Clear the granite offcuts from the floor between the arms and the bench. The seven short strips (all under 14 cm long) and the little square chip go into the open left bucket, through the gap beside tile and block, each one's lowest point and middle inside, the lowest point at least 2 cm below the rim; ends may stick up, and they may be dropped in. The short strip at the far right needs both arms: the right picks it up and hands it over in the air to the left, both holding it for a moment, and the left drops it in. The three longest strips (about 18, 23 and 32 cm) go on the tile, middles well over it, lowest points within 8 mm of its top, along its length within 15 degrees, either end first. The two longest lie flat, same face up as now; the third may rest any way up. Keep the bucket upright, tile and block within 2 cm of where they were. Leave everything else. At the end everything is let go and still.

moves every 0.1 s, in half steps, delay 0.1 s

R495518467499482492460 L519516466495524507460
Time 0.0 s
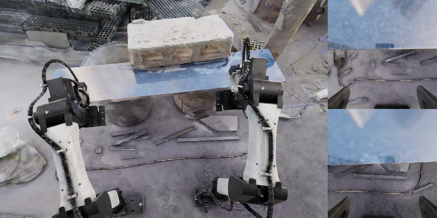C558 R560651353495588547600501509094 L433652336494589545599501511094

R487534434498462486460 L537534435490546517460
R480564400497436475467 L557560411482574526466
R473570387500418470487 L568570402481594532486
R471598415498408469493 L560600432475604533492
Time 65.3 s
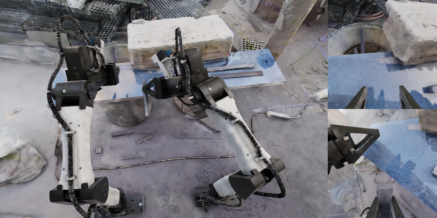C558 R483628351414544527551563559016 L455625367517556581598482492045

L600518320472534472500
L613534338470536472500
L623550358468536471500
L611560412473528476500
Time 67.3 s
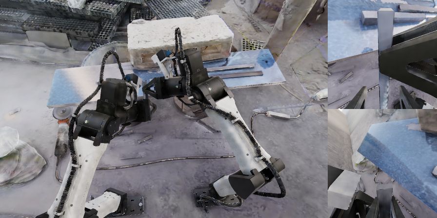C558 R483628351415544527551563559016 L487641340548566558587458475045

L499496496
L499496496
L499498496
hold
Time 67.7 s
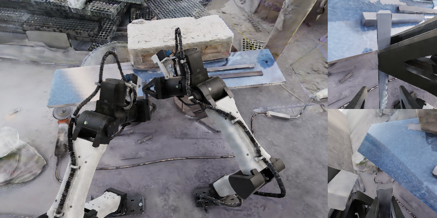C558 R483628351415544527551563559016 L487640340548565559587458475045

hold
hold
hold
L500502500500502500460
L500500500500500500460
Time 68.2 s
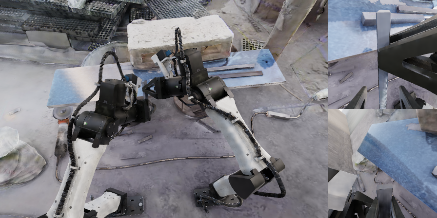C558 R483628351415544527551563559016 L487640340548565559587458475035

L500500500500500500476
L500500500500500500494
L500500500500500500494
L500500500500500500494
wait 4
R500500500500500500527
R500500500500500500527
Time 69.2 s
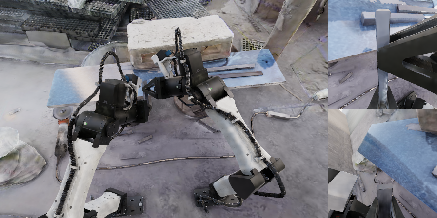C558 R483628351415544527551563559018 L487640340548565559587458474007

R500498500500500500522
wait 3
R540492500 L483480524506494503494
R579484497 L463462545511488506494
R621476489 L439434578521482511494
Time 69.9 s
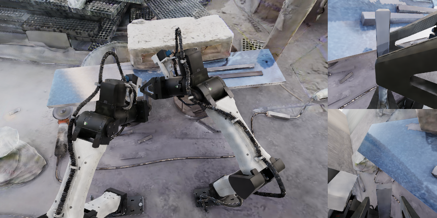C558 R485628352415544528552563558042 L486640341548565559587458475007

R643464473 L417418604526476518494
R623458455502488502500 L405422618527476524494
R597462443502482502500 L402436622525476526494
R548482444497480504500 L399456627522476527494
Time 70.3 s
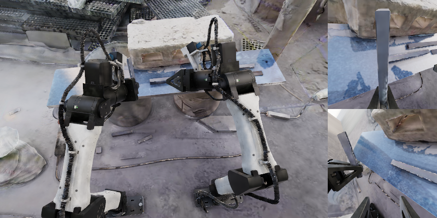C558 R507624356417545535556561556042 L475627357535557574592466482007

R517500454492482503500 L399466633522476529494
R499510464490486503500 L398470641526476530494
R498504471492488503500 L396468649528476530494
R497498475495490503500 L392476651530474530494
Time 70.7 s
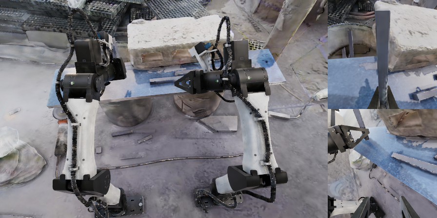C558 R512623352416545530554561558042 L460624377519554582597477493007

R497496479495492505500 L390480652532474531494
R498496484495496503500 L391500642528474530494
R502494488 L392512636526476530494
R503496492 L408520610521478525494
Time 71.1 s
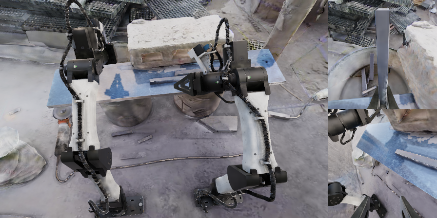C558 R511623350415545526551563559042 L445626399502548588599489504007

R503496496 L423520588517482523494
L448502557516488518494
L465492535512492514494
L474494525509496509494
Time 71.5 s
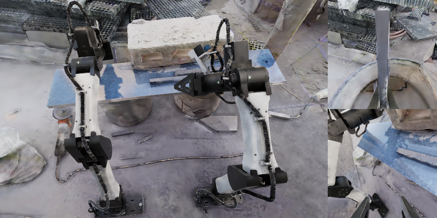C558 R511623349414545526551563558042 L437630410492543590599496511007

L477502519505496507494
L479504519503496506494
L479508517501496506494
L482510516
